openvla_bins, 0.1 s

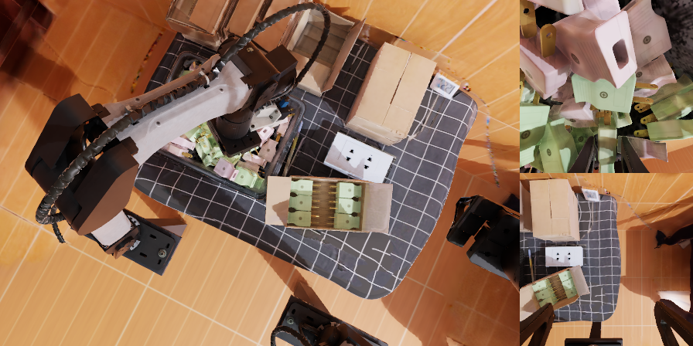R 298 62 473, 20 -31 93, 90 44 -4, 93. L -62 -51 726, -18 37 91, 47 85 -25, 26. Camera 784, 0 -12 -99

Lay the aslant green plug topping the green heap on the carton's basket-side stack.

128 128 128 128 128 128 255 128 128 128 128 128 128 12
